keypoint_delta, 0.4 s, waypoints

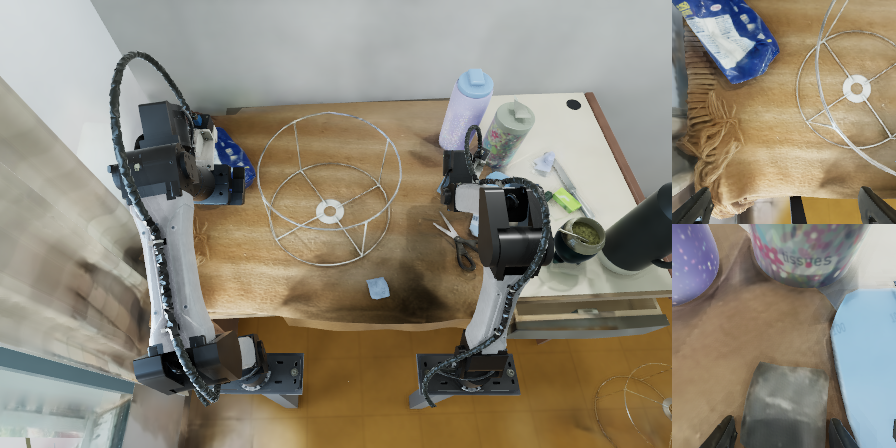R 332 897 599, 42 71 57, 81 0 -59, 59. L -231 604 406, 2 87 49, 100 0 -3, 93. Camera 914, -2 88 48, 100 2 0

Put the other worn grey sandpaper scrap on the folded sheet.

R501507495498509488482510502 L500500500
